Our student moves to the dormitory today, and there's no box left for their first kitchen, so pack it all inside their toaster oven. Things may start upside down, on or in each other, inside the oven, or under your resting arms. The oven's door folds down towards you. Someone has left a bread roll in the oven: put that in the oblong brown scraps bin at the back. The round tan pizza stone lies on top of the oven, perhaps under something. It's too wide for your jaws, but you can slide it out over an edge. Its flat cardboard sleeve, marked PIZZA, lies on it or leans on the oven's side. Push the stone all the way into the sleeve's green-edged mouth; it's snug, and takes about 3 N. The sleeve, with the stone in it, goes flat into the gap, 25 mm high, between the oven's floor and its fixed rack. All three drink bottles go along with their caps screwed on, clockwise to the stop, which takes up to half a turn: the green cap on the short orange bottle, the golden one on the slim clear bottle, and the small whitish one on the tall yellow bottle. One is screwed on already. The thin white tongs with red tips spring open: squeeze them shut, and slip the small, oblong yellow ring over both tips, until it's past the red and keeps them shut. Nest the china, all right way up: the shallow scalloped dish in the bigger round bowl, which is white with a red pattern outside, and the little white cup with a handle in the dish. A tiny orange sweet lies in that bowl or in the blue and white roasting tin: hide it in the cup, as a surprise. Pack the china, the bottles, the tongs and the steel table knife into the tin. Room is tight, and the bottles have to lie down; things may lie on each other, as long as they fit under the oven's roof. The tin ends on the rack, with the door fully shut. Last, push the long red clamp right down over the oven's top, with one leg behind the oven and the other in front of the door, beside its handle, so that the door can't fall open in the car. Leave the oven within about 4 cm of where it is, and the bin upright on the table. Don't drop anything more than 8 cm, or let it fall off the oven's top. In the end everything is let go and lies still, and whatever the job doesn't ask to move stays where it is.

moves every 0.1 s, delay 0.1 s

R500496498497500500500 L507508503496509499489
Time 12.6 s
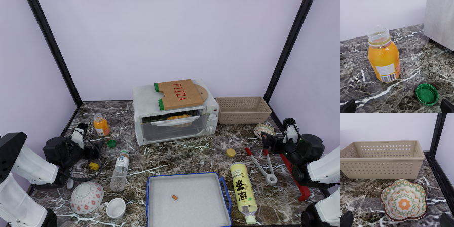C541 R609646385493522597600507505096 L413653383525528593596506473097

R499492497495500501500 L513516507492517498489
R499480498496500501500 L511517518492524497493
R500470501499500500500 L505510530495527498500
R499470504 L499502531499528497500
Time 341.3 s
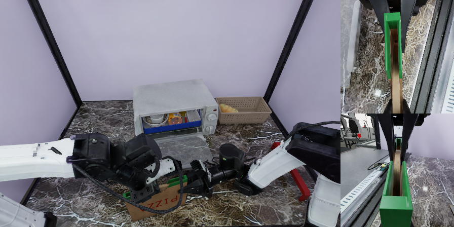C541 R503639318405508469469502595016 L488634313543590512528499404033

L494502500
L497493502
L499492502
L499492502
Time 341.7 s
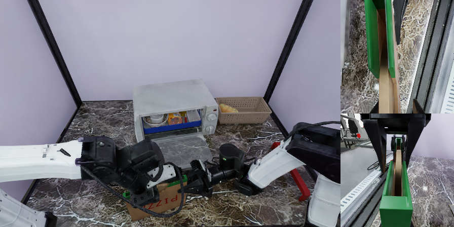C541 R503639318405508469469502595016 L487636312539591510527499404034

L500492503
L494486501501498500500
L489482499500498503500
L488473498499499504500
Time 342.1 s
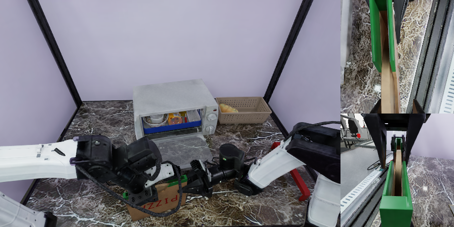C541 R503639318405508469469502595016 L485635312539592510527499404034

L490463499
L494455500501498498500
L495453500501499496500
L493459505501497494500
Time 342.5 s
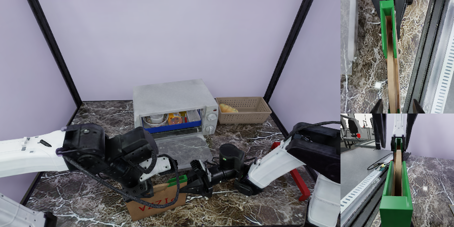C541 R503639318405508469469502595016 L483623311540591510527499404034

L491466511502495492500
L481483522502492491500
L475492532502489490500
L466507543503486489500
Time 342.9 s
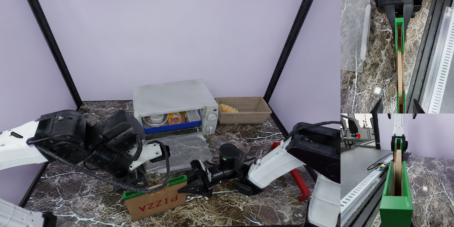C541 R503639318405508469469502595016 L477615316546587516534499406034

L464515547504486487500
L465523549507486486500
L468524550509487484500
R501494498498500498490 L470527549510488484500
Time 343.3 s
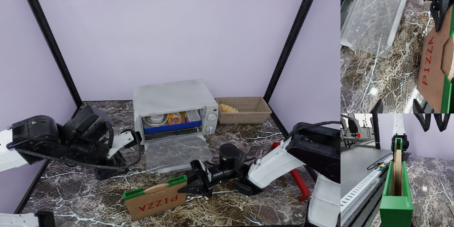C541 R503639318405508469469502595016 L460623330549583529553498415034

R502487498496500495490 L470530550511488485500
R502472499498501496490 L473530545511489487500
R501459499500500498490 L475529541511491489500
R499451499509499503490 L482522533509494491500
